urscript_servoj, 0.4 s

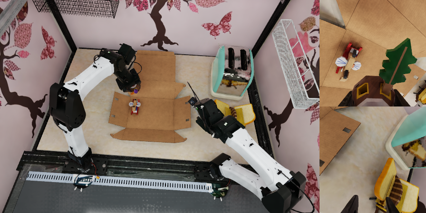R joints 36 49 42 -49 30 -21, 227 -243 164, 69 -11 -72, 51 -64 58, 35. L joints -24 106 95 -65 12 -55, 353 105 156, 14 -30 -94, 45 -83 33, 48. Camera -184 -35 915, 50 1 -87, 6 -100 2
servoj([0.6257, 0.8542, 0.7349, -0.8555, 0.5176, -0.3604]) # right
rq_move(156) # right
servoj([-0.4107, 1.8480, 1.6641, -1.1267, 0.2146, -0.9584]) # left
rq_move(121) # left

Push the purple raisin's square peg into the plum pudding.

servoj([0.8717, 0.9709, 0.8007, -0.8760, 0.7168, -0.3559]) # right
rq_move(155) # right
servoj([-0.5632, 1.8629, 1.7029, -1.0750, 0.2464, -1.2143]) # left
rq_move(140) # left
